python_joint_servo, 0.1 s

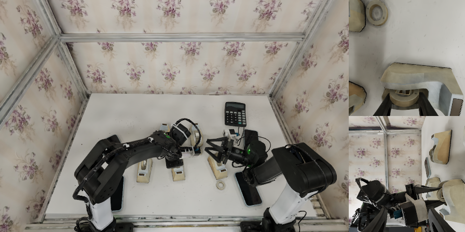R joints 13 100 18 80 -54 90, 295 -96 154, 40 92 -1, -2 0 -100, 57. L joints -44 103 68 -37 1 40, 278 34 58, 21 -21 -96, -97 -13 -18, 37. Camera -135 59 870, 64 -2 -77, -1 -100 1
right.servo_j([0.218, 1.751, 0.320, 1.398, -0.934, 1.570])
right.gripper.move(0.057)
left.servo_j([-0.770, 1.803, 1.182, -0.647, 0.011, 0.692])
left.gripper.move(0.037)

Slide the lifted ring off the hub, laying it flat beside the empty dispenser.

right.servo_j([0.309, 1.782, 0.340, 1.415, -0.975, 1.567])
right.gripper.move(0.058)
left.servo_j([-0.726, 1.680, 1.270, -0.797, 0.073, 0.789])
left.gripper.move(0.030)
